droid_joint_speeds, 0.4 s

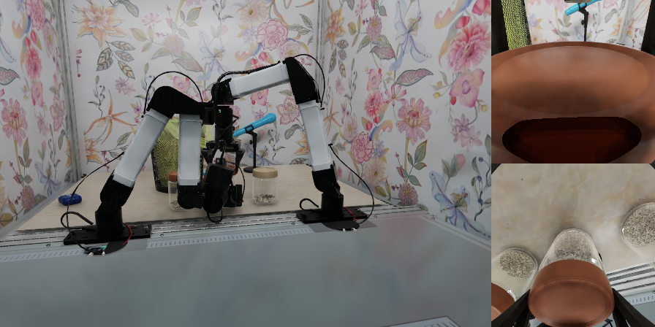R joints 58 105 90 -74 0 79, 180 -12 122, 1 2 -100, -34 -94 -2, 84. L joints -87 120 26 76 -69 -16, 175 -10 47, 95 -29 -12, -29 -96 -1, 86. Camera -796 123 331, 96 -20 -19, -21 -98 0

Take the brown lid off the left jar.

[-0.21, 0.00, 0.19, -0.20, 0.01, -0.20, 0.28, 0.00, 0.00, 0.00, 0.00, 0.00, 0.00, 0.25]
